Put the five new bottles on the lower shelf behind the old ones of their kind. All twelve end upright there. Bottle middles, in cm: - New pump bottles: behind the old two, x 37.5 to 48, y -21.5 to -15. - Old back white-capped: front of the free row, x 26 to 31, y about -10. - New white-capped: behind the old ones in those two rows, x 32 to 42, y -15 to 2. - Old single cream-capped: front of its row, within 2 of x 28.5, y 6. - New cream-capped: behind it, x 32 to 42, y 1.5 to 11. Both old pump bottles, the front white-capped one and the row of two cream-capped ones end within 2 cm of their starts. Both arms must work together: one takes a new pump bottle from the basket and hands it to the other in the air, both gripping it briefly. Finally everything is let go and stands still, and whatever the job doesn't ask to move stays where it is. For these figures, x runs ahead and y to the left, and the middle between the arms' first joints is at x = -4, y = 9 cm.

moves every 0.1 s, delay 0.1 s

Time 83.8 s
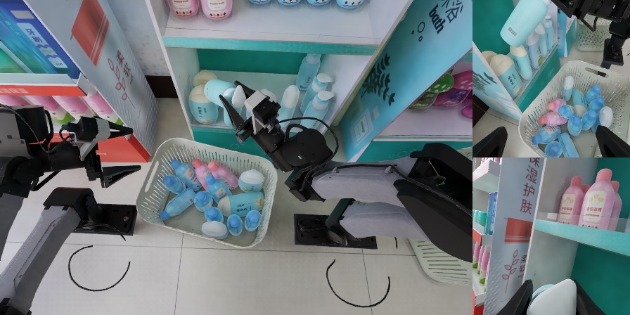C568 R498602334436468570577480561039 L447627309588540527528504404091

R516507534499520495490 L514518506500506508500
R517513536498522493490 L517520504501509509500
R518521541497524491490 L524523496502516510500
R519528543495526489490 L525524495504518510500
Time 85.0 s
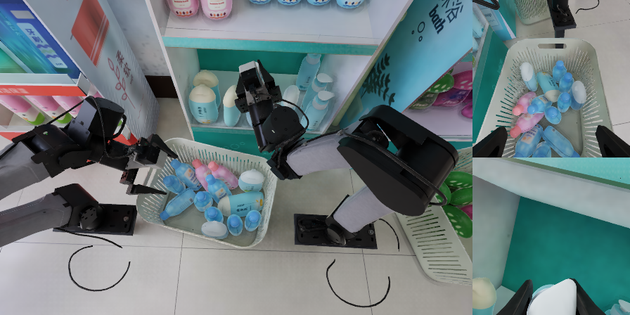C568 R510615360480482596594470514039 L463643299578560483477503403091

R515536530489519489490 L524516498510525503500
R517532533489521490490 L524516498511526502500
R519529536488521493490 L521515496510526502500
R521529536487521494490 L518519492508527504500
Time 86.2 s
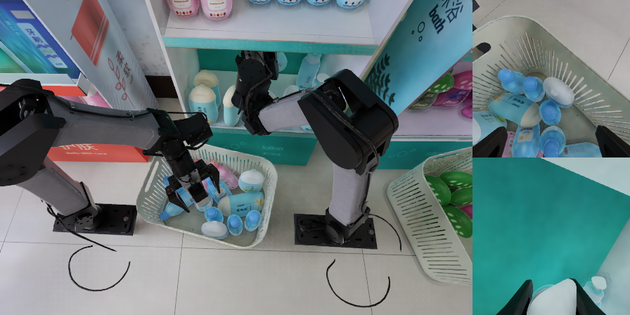C568 R525622387540498591588474460039 L482669287534572439412501452091

R531537497482525501490 L510530477492521499500
R533524490485523502490 L507525480491517499500
R533522485485519501490 L499517483491511500500
R532519480485516500490 L495511484492508501500
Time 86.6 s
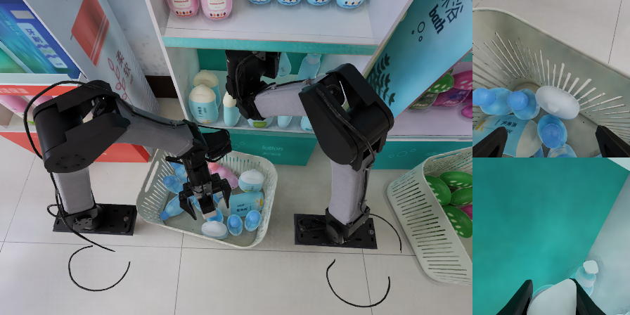C568 R531627388557509582581479446039 L485679282523568431405500469091

R530515478484511502490 L493505486493505502500
R527513477484508503490 L494502488495503502500
R530513476483507503490 L494501490495502503500
R532514476483507504490 L494501491495502504500
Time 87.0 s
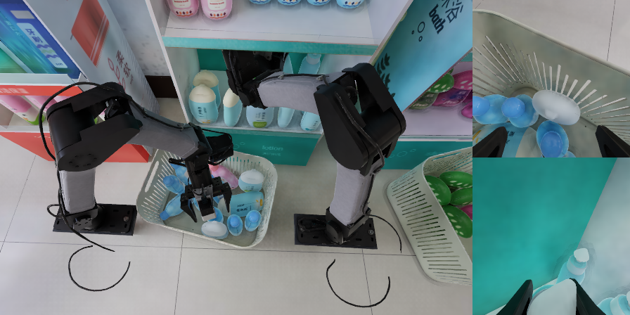C568 R534628386560518578580483442039 L485679281522567429404501472091

R537520476482507504490 L494502491496502504500
R542522476482507504490 L494502492496502504500
R543524477483507503490 L495501493496501504500
R540524478484507501490 L496500496497500503500
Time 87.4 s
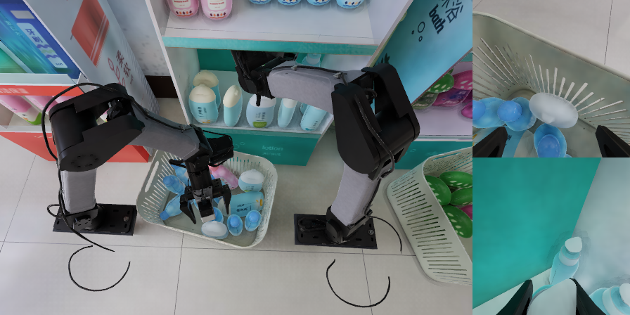C568 R541631384560532573580487441039 L484680280520566427404499473091

R535524478485506499490 L498499498
R530521481487505499490
R528519483489504498490
R527516485490505498490
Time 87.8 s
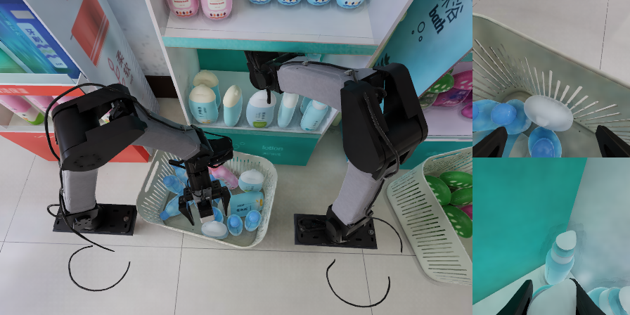C568 R546635384558541570579491440039 L483680279519564426404497473091

R525511486492505497490
R520506488495504497490
R520503490496504497490
R520501492497505498490
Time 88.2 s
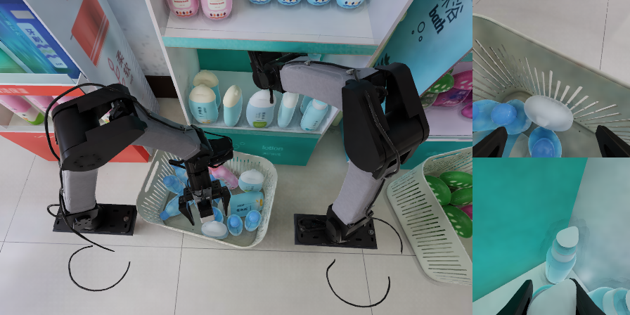C568 R546637384556543570580493440039 L483680279519564426404497473091

R520501491497505497490
R521501490496505496490
R522501489496505495490
R523502488495506495490
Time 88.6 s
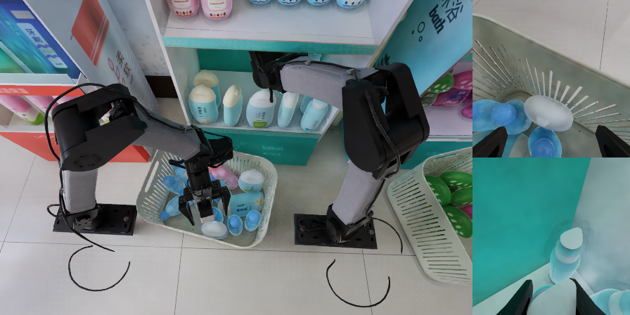C568 R545637385555543572581496441039 L483680279519564426404497473091

R523502488495506495490
R523502487495506495490
R522502488494505495490
R518502488495505495490
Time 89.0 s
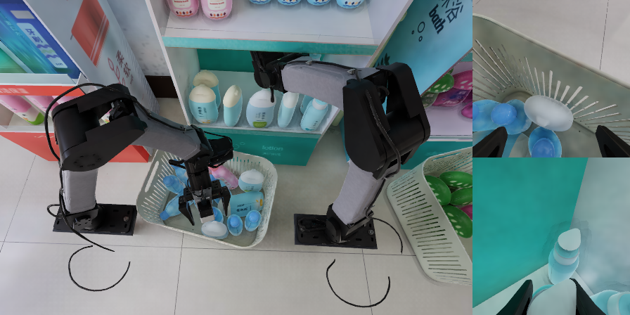C568 R547637385556543571580496440039 L483680279519564426404497473091

R500500500500500500490
R500500500
hold
hold
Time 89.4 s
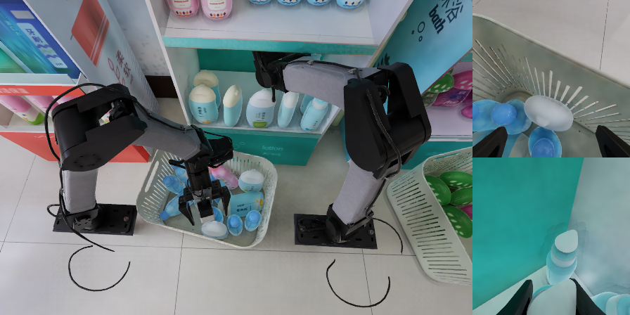C568 R548637386556543571579497439039 L483680279519564426404497473091

R499501499
R499501498
R499501498
R499501498
R499501498
R499501498
R499501498
R500501498
R503498499500499500490
R505494500
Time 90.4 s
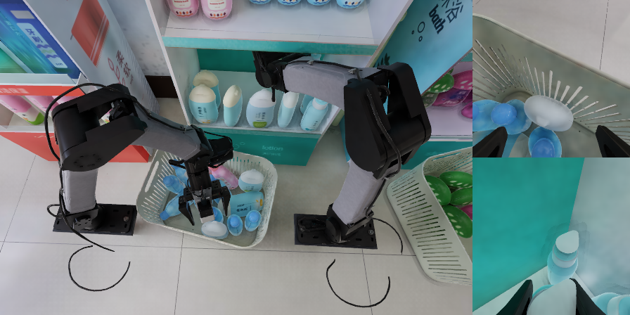C568 R548637386555543571580498439039 L483680279519564426404497473091

R508495500500498500490
R509496501
R510501501499499499490
R507504502499498499490
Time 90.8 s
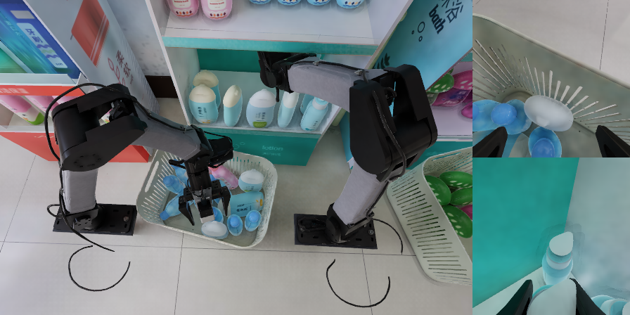C568 R551637385555544570580496440039 L483680279519564426404497473091

R504506503498498500490
R505509502498498500490
R505510502498498500490
R506511501498499500490
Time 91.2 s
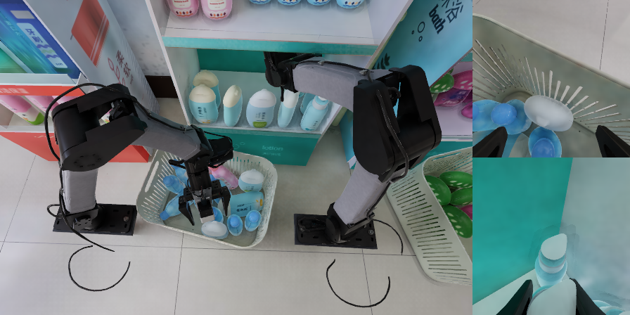C568 R554637385555546569580494440039 L483680279519564426404497473091

R504511502498499501490
R501510502
R500511501498498501490
R501513500497498500490
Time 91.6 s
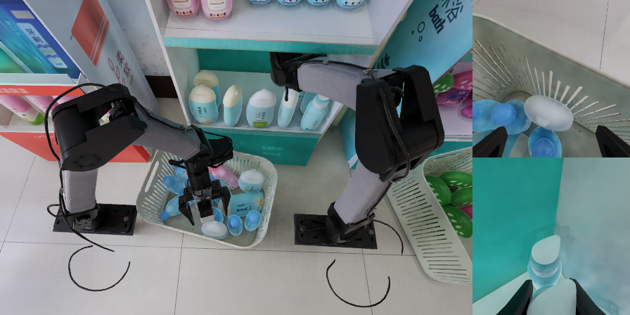C568 R557639385556548568579494440039 L483680279519564426404497473091

R501514499496499499490
R500515498496499498490
R499515498496499498490
R498515498496498498490
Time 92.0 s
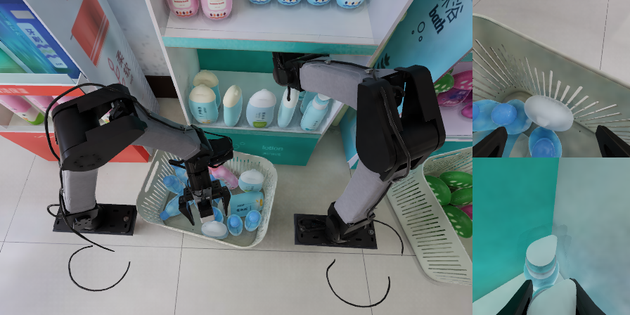C568 R558640385556549567579493439039 L483680279519564426404497473091

R499515498496499498490
R498515498496499498490
R498514498496499498490
R498514498496499498490
R498514498496499498490
R498513499497499499514
R497511499497499499511
R498511499497499499510
R498511499497499499500
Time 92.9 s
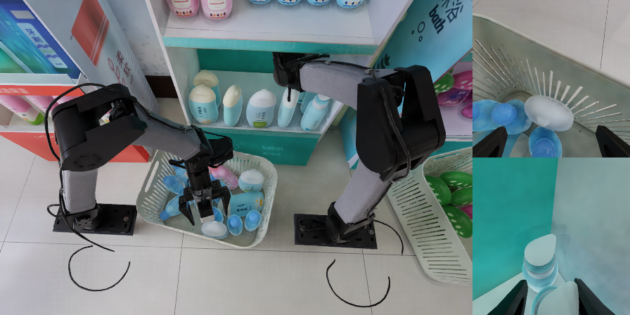C568 R558640385556549567579493440050 L483680279519564426404497473091

R499511499497499499500
R499510499497499499500
R499508498
R499506498
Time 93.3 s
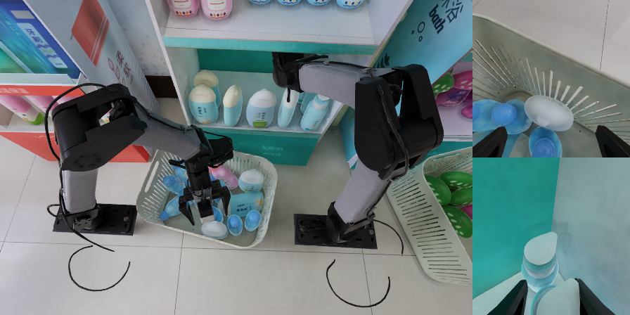C568 R558642385556549567579491440050 L483680279519564426404497473091

R499503499
R500502499
R500502499
R499502499
R499502499
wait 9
R500493498503502497500
R501485496506504493500
R500479495508505491500
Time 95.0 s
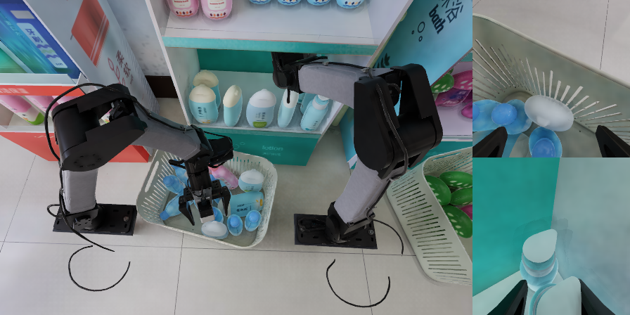C568 R558642385557549567579490440050 L483680279519564426404497473091

R500474495510506489500
R501470496512506489500 L500505493497504501494
R502466498514506490500 L500510486494508501494
R503463500515506490500 L501516481492511501500
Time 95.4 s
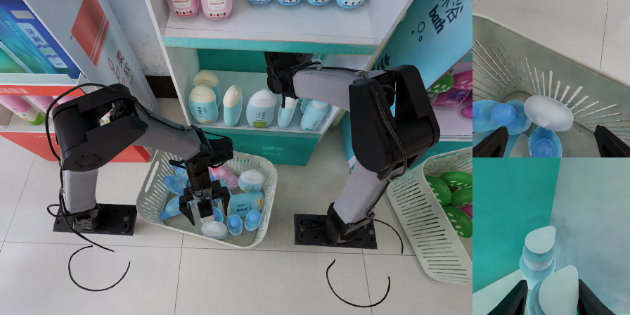C568 R557641383561543567578485439050 L483681278518564425403497474087

R503461500516507491500 L502517479491512501500
R502464502515506493500 L503514480490510500500
R502468503513504496500 L503513482489508500500
R503472502511504497500 L504509488491506499500
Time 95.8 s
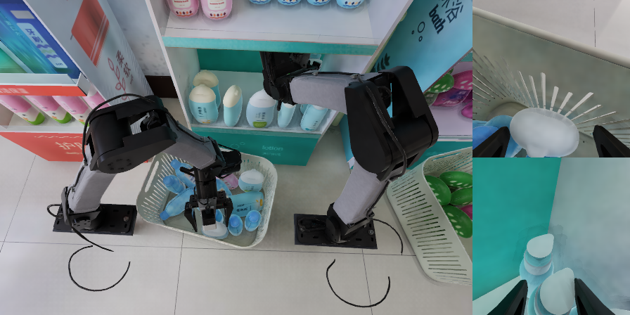C568 R556638383564533570576484437050 L484689273507559420401495487086

R503475501509504498500 L506506492494504499500
R503475501509504499500 L504500495496503499500
R503476501508504499500 L503497496496501500500
R503477500508504499500 L500496496496501501500
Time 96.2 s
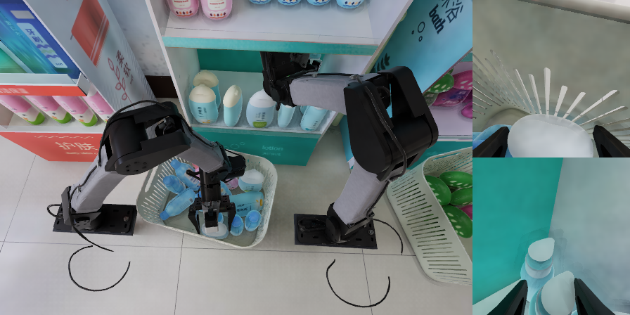C568 R557637383564531570576484437050 L486692272506558419401497490086

R503479500507504500500 L499497495496500502500
R501477498509504497500 L499496495496500502460
R498476496510504493500 L499496495496500502460
R496484497509503491500 L499497496496500502460
